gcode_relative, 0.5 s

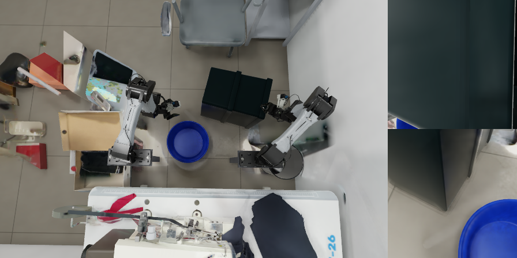R -314 -122 435, -18 74 -65, 97 24 1, 72. L -321 441 470, -48 -45 -75, 19 79 -59, 79. Camera 18 -6 1705, -16 0 -99, -2 100 0

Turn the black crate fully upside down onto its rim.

T1 G91 G1 X0.0 Y0.0 Z0.0 A0.0 B0.0 C0.0 S72.8
T2 G91 G1 X2.8 Y10.6 Z-13.3 A-2.3 B0.4 C-0.1 S80.3
